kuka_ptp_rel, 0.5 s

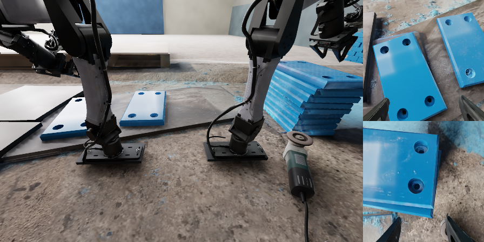R joints -62 86 105 -74 12 16, 137 -557 326, 9 -59 -80, -99 -14 0, 57. L joints 67 80 78 -79 43 74, 205 422 239, 67 -14 -73, -19 -98 2, 91. Camera -416 4 419, 84 -4 -54, -4 -100 1

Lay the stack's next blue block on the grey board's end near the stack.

R: PTP_REL {A1 -3.59, A2 6.95, A3 0.12, A4 1.02, A5 -1.46, A6 1.43}
R: GRIP(56.7)
L: GRIP(91.8)
